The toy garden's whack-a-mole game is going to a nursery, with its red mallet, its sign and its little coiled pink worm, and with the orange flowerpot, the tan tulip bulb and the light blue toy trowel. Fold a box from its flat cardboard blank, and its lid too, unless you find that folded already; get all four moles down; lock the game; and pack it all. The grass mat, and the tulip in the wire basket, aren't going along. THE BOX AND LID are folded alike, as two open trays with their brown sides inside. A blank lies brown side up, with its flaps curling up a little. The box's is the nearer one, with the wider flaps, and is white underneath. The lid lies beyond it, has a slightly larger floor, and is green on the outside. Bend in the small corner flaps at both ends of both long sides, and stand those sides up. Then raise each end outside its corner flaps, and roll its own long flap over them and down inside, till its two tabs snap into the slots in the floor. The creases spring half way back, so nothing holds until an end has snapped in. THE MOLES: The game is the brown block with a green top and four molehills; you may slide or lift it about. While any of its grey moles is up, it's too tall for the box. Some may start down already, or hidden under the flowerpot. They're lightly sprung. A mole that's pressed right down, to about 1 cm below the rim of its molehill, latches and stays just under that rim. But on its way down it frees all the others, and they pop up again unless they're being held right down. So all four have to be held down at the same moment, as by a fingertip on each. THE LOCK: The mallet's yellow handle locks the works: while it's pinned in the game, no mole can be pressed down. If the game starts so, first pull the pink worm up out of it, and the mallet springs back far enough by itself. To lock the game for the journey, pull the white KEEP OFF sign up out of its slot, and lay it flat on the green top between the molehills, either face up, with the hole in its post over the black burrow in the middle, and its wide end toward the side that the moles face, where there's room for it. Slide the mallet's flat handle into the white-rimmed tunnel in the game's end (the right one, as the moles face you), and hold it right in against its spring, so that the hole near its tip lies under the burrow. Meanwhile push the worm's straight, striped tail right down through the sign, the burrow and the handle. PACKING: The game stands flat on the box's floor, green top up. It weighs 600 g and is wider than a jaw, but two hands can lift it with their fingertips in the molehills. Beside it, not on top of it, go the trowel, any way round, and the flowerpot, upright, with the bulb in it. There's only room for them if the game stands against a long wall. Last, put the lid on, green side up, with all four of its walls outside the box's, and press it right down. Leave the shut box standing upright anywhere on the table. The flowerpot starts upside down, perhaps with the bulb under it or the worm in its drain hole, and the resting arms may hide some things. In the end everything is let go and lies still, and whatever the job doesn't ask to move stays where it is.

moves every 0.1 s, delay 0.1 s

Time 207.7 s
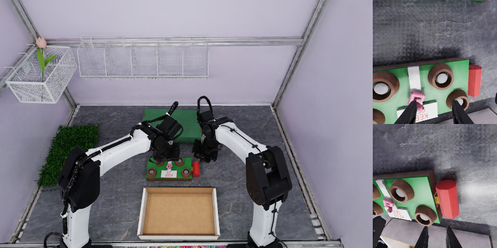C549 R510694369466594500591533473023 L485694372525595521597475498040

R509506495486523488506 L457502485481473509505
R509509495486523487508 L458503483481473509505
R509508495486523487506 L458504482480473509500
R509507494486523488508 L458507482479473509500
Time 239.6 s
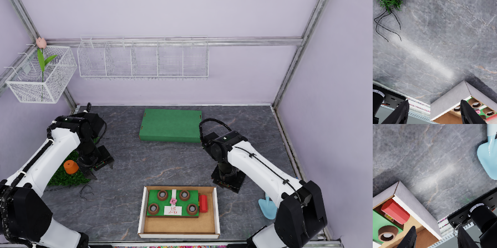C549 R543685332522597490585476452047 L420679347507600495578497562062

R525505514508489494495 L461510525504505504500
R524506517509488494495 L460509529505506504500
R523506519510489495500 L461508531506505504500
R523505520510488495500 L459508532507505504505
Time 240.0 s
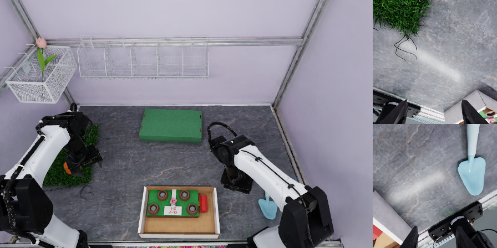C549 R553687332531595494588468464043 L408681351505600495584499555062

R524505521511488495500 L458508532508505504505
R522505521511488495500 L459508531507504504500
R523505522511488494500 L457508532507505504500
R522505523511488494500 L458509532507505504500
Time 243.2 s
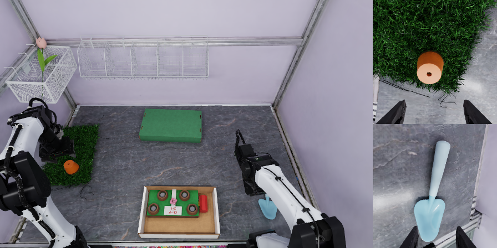C549 R575692337548587514588452497043 L377686367498600505594500534066

R497498511507503502500 L499500502501497500500
R498499507505503502500
R498500505503502501500
R498500504503502501500
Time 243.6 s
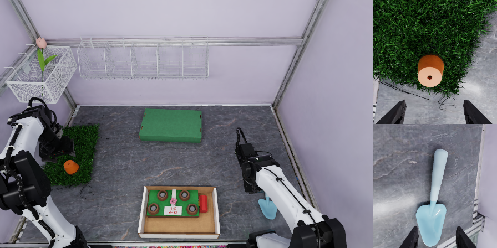C549 R575692339547587517588453493043 L376687368498600506593500536066

R498500504
R498500504
R499500503
R499500503
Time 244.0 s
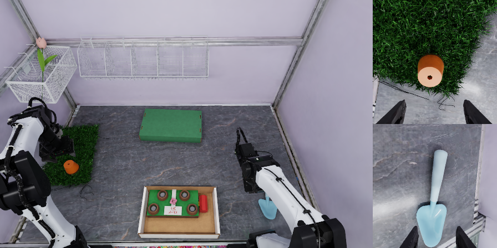C549 R575692339547587517588454492043 L376687368498600506593500537066

R498500503
R506511507500506506494 L498508500498499499500
R514522511499511511494 L495517500496499499500
R518532514497514514495 L494523500495498498500
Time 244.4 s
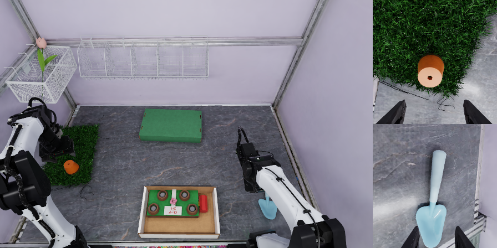C549 R578694339546588514588456485038 L376688368498600505592500538066

R512534516497512515500 L494524500495499498500
R505528516500508514500 L496519500496499498500
R501523515502503511500 L499518499497500499500
R499519513503500508500 L500519498
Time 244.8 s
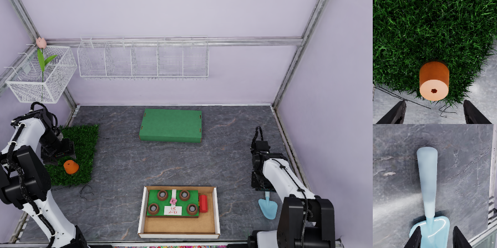C549 R584702341538592504590464474036 L374694369500600501592500540066

R498518510502498505500 L501519497
R496514508501498504500 L502517496
R497512508502499503500 L502516496
R498511508502499503500 L502515496
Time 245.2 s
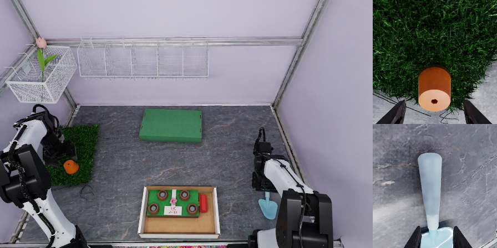C549 R584706342536593505591466475036 L373697369499600502592500540066

R499513506501499503500 L503516495
R499514506500499503500 L503517494
R499513506501499503500 L502517495
R498512506501499503500 L503515495
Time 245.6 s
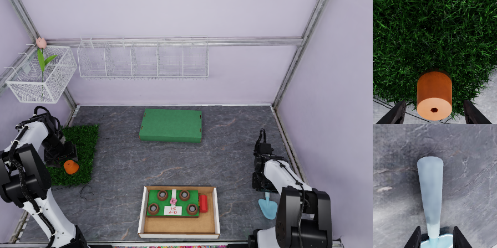C549 R585709343536593505591467474036 L373700369499600502592500540066

R497509505501499503500 L502512495
R496506506501499503500 L503509494
R496505505501499503500 L503508494
R496505504500499503500 L503508493497500499500
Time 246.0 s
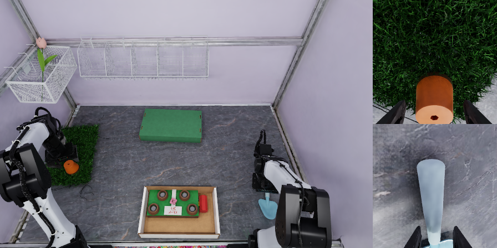C549 R585710343536593506591467474036 L373701370499600503592500540066

R496505503500499503500 L503507493497500499500
R496505503500499503500 L503507493497500499500
R496505503500499503500 L504507493497501499500
R496505503 L504507493497501499500
R496505503 L504507493497501499500
R496505503 L503507492497501499500
R497504502 L504507493497501499500
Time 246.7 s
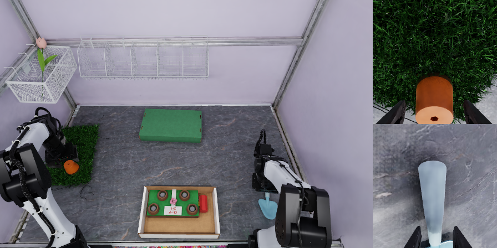C549 R585711344535594506591468475036 L373702369499600502592500540066

R498502502 L503505494497501499500
R499501501 L502504496
L502503496
L502504496
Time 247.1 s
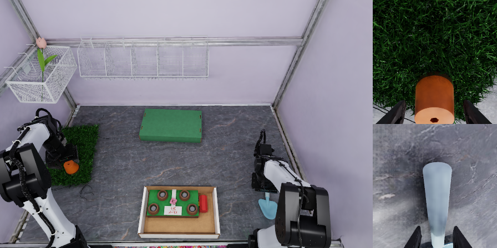C549 R584711344533594506592469475036 L374703369500600501592500540067

L502504496
L502503496
L502503496
L502503496
L502504496
L502503496
L502503496
L502503496
L502503496
L502503496
L502503496
L502503496
L502502496
L501501498
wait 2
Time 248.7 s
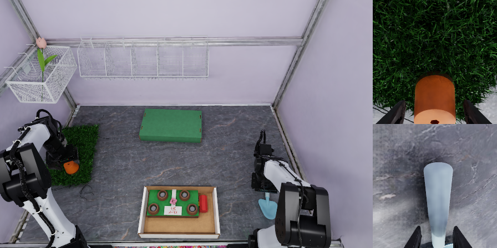C549 R584711344533594506592469475036 L374703368500600500592500540067

hold
R500500500500500500494
R500501500500500500494 L501498499
R500502500500500500491 L501498499
R500502501500500500494 L501497499
R501502501500500500486 L501497499500500500493
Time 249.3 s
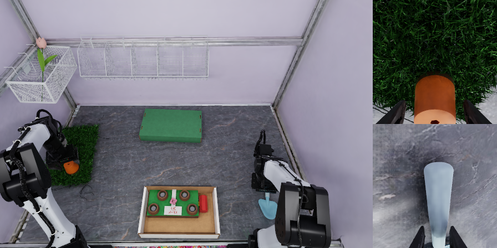C549 R584712344533594506592469475026 L374703368500600500592500540067

R501501501500500500487 L500497499500500500493
R501501501501500500487 L500497500501500500486
R501502501500500500488 L500497500501500500486
R500502501500500500493 L500497500501500500486
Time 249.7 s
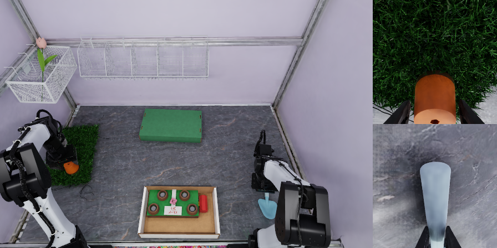C549 R585712344533594506592469475019 L374703368500600500592500540052

R500502501500500500493 L500497500501500500486
R500502501500500500493 L500497500501500500486
L500498500501500500493
L500498500501500500493
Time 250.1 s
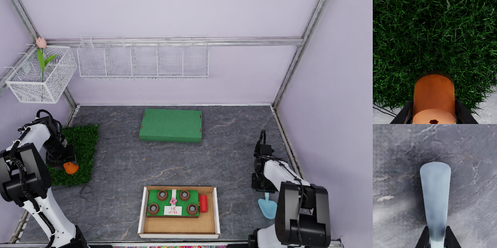C549 R585712344533594506592469475019 L374703368500600500592500539046

L500498500501500500493
L500498500
L500498500
L500497500
L500497500
L500497500
L499497500
L499497500
L499497500
L499497500
L499497500
L500497500
L500497501
L500497501
L500498501
L500498501
L500498501
L499498501
L500498501
L500498501
L500498501
L500498501
R499491500 L499489501
R498481500 L500480500
R497472500 L500471500
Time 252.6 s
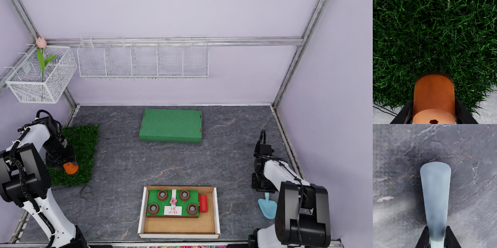C549 R585712344533594505592469475019 L374703367500600499592500539046

R497463502 L498465502
R497457503 L498463502
R497456500 L499465499
R496468497 L501476497
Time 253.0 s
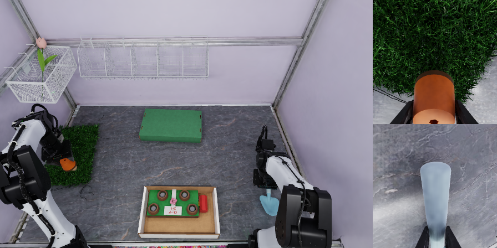C549 R585703345533594506592469475019 L373693368499600501592500540046

R496479495 L501485497
R497487495 L501493498
R498489497 L500495500
R498488500 L499494503
